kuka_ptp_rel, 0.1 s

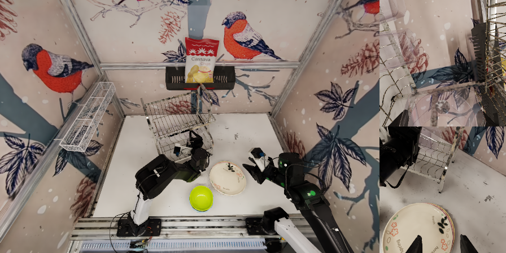R joints 14 35 45 -43 -19 -22, 212 -197 250, 69 51 -52, 65 -74 13, 37. L joints -51 116 56 64 -69 -74, 405 61 189, 95 32 2, 5 -21 98, 70. Camera -111 62 898, 64 0 -77, -1 -100 -1

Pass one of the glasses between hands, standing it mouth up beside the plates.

R: GRIP(38.0)
L: PTP_REL {A1 -1.01, A2 -3.83, A3 -3.22, A4 -2.69, A5 2.47, A6 -1.95}
L: GRIP(28.3)
